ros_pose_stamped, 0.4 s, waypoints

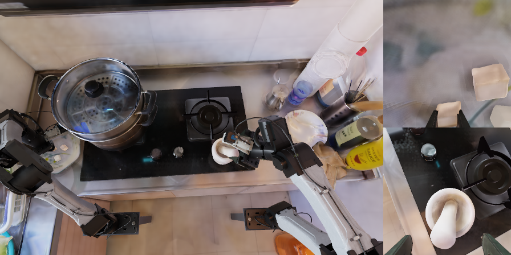R 233 -159 210, 30 51 -81, 92 -36 12, 72. L 314 605 22, -1 0 -100, -78 -63 1, 18. Camera 28 5 924, 37 -2 -93, -3 -100 0
right_pose: {position: {x: 0.2328, y: -0.1585, z: 0.2095}, orientation: {x: -0.775, y: -0.551, z: -0.284, w: 0.124}}
right_gripper: {position: 0.0718}
left_pose: {position: {x: 0.3144, y: 0.6050, z: 0.0224}, orientation: {x: 0.902, y: -0.431, z: -0.006, w: 0.004}}
left_gripper: {position: 0.0182}

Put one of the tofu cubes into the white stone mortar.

right_pose: {position: {x: 0.1866, y: -0.1925, z: 0.1926}, orientation: {x: -0.903, y: -0.286, z: -0.304, w: 0.100}}
right_gripper: {position: 0.0901}
left_pose: {position: {x: 0.3140, y: 0.6043, z: 0.0758}, orientation: {x: 0.900, y: -0.433, z: 0.015, w: -0.046}}
left_gripper: {position: 0.0158}
